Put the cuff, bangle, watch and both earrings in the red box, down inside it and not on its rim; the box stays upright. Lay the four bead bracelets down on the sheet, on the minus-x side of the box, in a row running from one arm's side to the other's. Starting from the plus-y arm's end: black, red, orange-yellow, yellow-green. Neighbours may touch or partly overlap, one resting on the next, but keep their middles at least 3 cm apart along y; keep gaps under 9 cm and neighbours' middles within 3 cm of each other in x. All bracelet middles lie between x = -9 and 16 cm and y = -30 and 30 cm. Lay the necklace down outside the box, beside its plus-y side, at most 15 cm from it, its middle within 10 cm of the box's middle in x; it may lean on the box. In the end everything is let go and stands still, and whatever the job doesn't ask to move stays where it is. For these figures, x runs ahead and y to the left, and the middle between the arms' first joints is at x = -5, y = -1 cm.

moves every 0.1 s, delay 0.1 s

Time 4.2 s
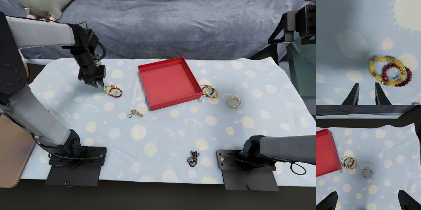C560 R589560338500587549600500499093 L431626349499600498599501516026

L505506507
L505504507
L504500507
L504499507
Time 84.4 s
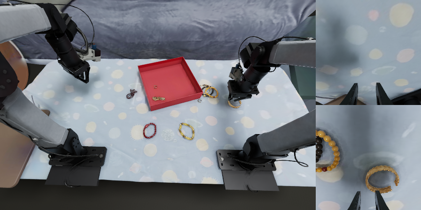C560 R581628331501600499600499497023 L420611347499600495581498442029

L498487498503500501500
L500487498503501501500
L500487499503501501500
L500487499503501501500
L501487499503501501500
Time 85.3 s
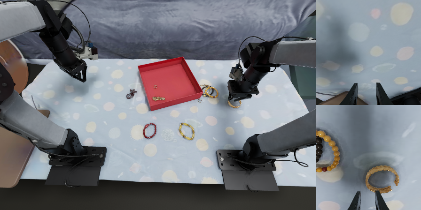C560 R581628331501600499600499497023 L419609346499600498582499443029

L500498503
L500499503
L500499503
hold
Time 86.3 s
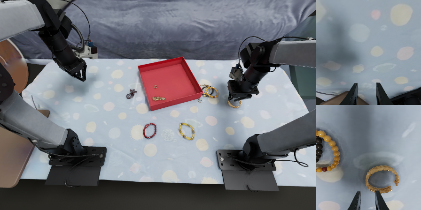C560 R581628332501600499600499497023 L419608346499600498582500442029

R499511502
R499510500
R499511499
R500511500
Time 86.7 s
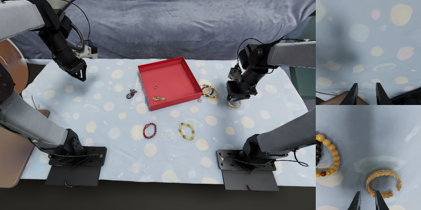C560 R581630332501600501600499497023 L419608346499600499582500442029

R500512499
R500512498
R500511498
R500508499
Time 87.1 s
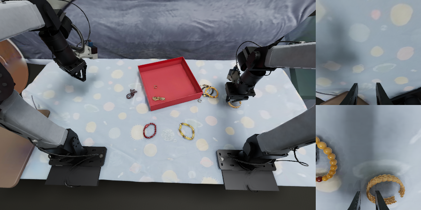C560 R581633333501600501600499497023 L419608346499600498582500442029

R500505499
R500504500
R500504500
R500504500
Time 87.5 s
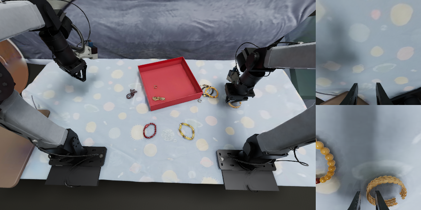C560 R581634332501600500600499497023 L419608346499600498582500442029

R500503500
hold
hold
hold
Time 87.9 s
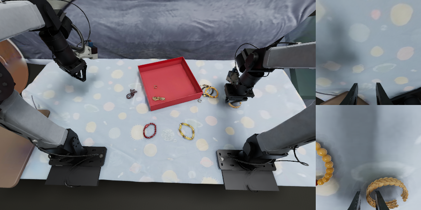C560 R581634332501600499600499497023 L419608346499600498582500442029

hold
R500500500500501500477
R500500500500501500477
R500500500500500500495
hold
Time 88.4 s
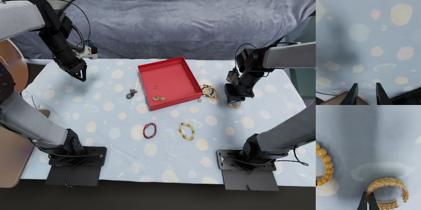C560 R581634332501600499600499496005 L419608346499600498582500442029

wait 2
R500497504
R500495507
R500486507
R500478508
R500470506
R500465505504500500496
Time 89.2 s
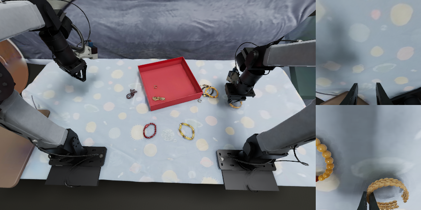C560 R581633331501600495600499496005 L419608346499600498582500442029

R500470507506500500496
R500477512508500500496
R500484511506500500496
R500486509505500500496
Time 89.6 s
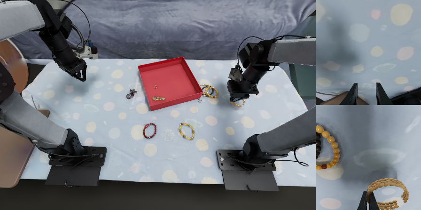C560 R581628330501600495600499496005 L419608346499600498582500442029

R500486510505500500496
R500486510505500500496
R500488508505500500496
R500492504503500500496
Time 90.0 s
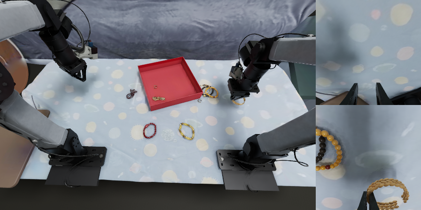C560 R581626332501600498600499496005 L419608346499600498582500442029

R500497501
hold
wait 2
R500493501
R500485501
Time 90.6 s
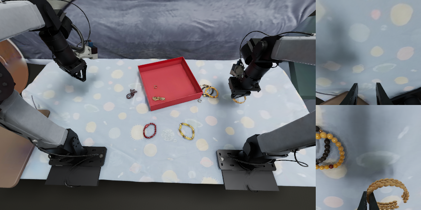C560 R581624332501600499600499496005 L419608346499600498582500442029

R496471503
R492461505
R476460511
R463465515503501500496
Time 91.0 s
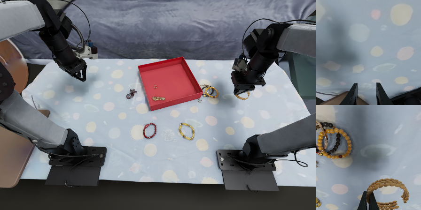C560 R579614333501600497600499497005 L419608346499600498582500442029

R456480514
R458493513500504500496
R463503510497505500496
R464507509496505499496
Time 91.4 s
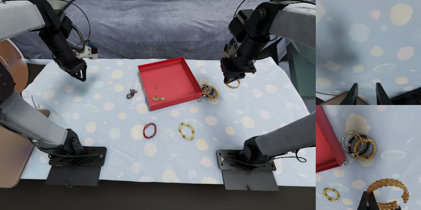C560 R564605338500600503600500500005 L419608346499600498582500442029

R462507510496505499496
R462508510497505499496
R463509510497505499496
R462510510497504499496
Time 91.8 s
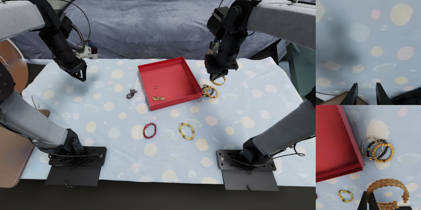C560 R551604342500600502600500500005 L419608346499600498582500442029

R463510511497504499496
R463514510497504498496
R463518510496504498496
R465521510496503498496
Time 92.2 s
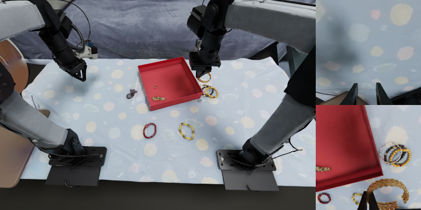C560 R537605346500600503600500499005 L419608346499600498582500442029

R470530508497503498496
R474537507497503498496
R478539506497503498496
R486543505497502498496
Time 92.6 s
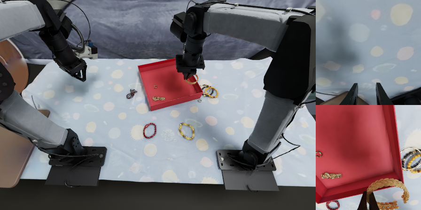C560 R527612348500600501600500498005 L419608346499600498582500442029

R493542503498502498496
R499541499497502498496
R505536492494501496496
R506537490493501495496
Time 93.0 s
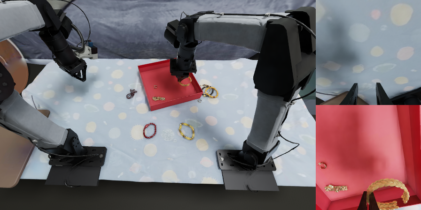C560 R522619351498600504600502497005 L419608346499600498582500442029

R506536491494500496496
R506536491495500496496
R507535490494500496496
R507530490494500496496
